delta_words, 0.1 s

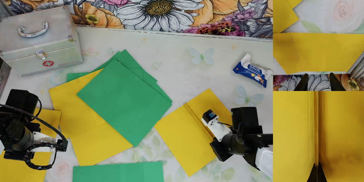R 266 756 136, -13 97 20, 84 0 54, 2. L -327 669 114, -23 97 2, -9 0 -100, 39. Camera 772, 0 92 40, 100 0 0

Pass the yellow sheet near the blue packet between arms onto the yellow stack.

R right 1 up 54 near 2 tipnear 1 close 2 L right 0 open 1
